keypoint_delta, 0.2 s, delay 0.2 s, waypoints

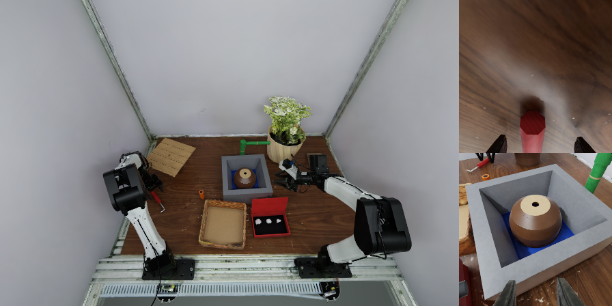R 216 725 460, -83 47 32, 36 0 93, 40. L -387 850 451, 16 98 -14, 74 -2 68, 61. Camera 873, -1 76 65, 100 1 0

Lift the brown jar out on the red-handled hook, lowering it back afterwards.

R500500500498499496501499505 L499504503500502500491499496
